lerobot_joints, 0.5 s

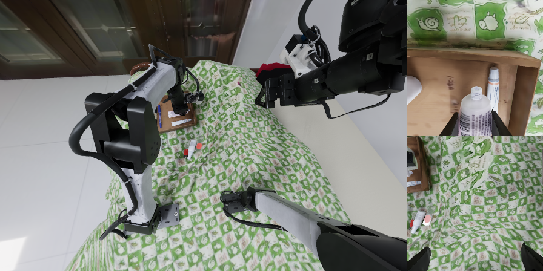R joints -13 78 99 -85 -6 -11, 278 -233 326, 46 1 -89, 0 -100 -1, 92. L joints -17 130 113 -68 5 64, 440 36 85, 6 -11 -99, -99 -15 -4, 31. Camera 89 17 568, 39 -13 -91, -15 -99 7
{"right_j1.pos": -12.8, "right_j2.pos": 78.3, "right_j3.pos": 99.0, "right_j4.pos": -84.5, "right_j5.pos": -5.9, "right_j6.pos": -11.1, "right_grip.pos": 100, "left_j1.pos": -17.4, "left_j2.pos": 130.3, "left_j3.pos": 113.2, "left_j4.pos": -68.1, "left_j5.pos": 5.4, "left_j6.pos": 63.6, "left_grip.pos": 33}

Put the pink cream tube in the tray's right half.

{"right_j1.pos": -12.8, "right_j2.pos": 78.3, "right_j3.pos": 99.0, "right_j4.pos": -84.5, "right_j5.pos": -5.9, "right_j6.pos": -11.1, "right_grip.pos": 100, "left_j1.pos": -17.2, "left_j2.pos": 133.9, "left_j3.pos": 110.1, "left_j4.pos": -60.4, "left_j5.pos": 4.2, "left_j6.pos": 64.2, "left_grip.pos": 23}
